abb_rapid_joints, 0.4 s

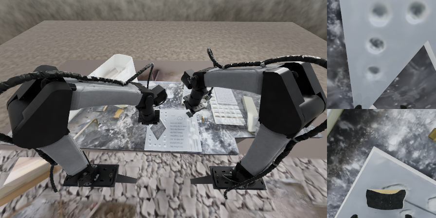R joints 28 111 77 -54 0 89, 315 -143 50, 3 1 -100, -87 -49 -3, 42. L joints -45 107 68 -47 0 -44, 241 70 34, 4 -5 -100, -1 -100 5, 35. Camera -30 2 565, 57 1 -82, 2 -100 0
T_ROB_R: MoveAbsJ [28.2,110.7,76.6,-54.3,0.2,88.5], vmax, fine, tool0;
T_ROB_R: g_MoveTo 42.2;
T_ROB_L: MoveAbsJ [-44.7,106.9,67.9,-47.2,0.3,-44.4], vmax, fine, tool0;
T_ROB_L: g_MoveTo 35.1;

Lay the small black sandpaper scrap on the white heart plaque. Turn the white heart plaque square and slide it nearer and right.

T_ROB_R: MoveAbsJ [28.0,112.6,75.9,-54.4,-0.1,88.4], vmax, fine, tool0;
T_ROB_R: g_MoveTo 57.5;
T_ROB_L: MoveAbsJ [-44.5,105.8,69.0,-54.3,0.2,-44.2], vmax, fine, tool0;
T_ROB_L: g_MoveTo 40.0;
